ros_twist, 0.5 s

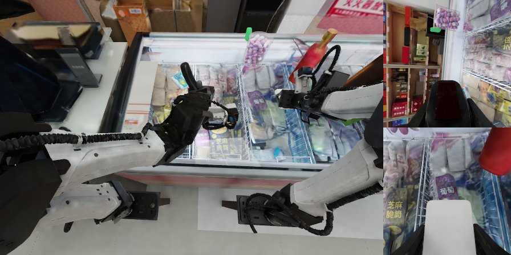R 428 -357 11, 71 4 -71, 2 -100 -4, 60. L 331 -19 137, 89 -34 -30, -34 -9 -93, 43. Camera 23 10 545, 42 3 -90, 4 -100 -2

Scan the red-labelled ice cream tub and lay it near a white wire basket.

right_twist: {linear: {x: 0.001, y: 0.000, z: -0.015}, angular: {x: 0.01, y: 0.00, z: 0.00}}
right_gripper: {position: 0.056}
left_twist: {linear: {x: -0.003, y: 0.002, z: 0.003}, angular: {x: 0.03, y: -0.02, z: 0.00}}
left_gripper: {position: 0.020}
